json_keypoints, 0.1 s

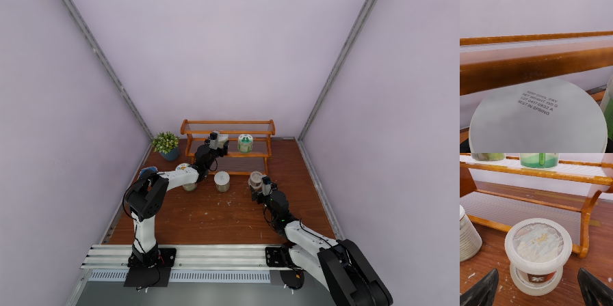R 305 -198 92, 90 30 -30, 32 -95 0, 90. L 524 4 210, 92 -38 0, -38 -92 -1, 81. Camera -51 -62 780, 64 2 -77, 0 -100 -2
{"right": {"points": [196.3, -234.7, 128.4, 287.3, -146.2, 92.1, 322.3, -250.6, 92.6]}, "left": {"points": [413.1, 49.4, 210.6, 504.8, -42.9, 210.0, 543.2, 50.0, 210.9]}}

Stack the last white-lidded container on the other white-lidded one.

{"right": {"points": [176.9, -239.8, 123.1, 267.8, -153.2, 81.7, 301.4, -258.6, 82.9]}, "left": {"points": [409.4, 49.6, 237.8, 502.3, -39.8, 242.3, 538.3, 47.3, 242.4]}}
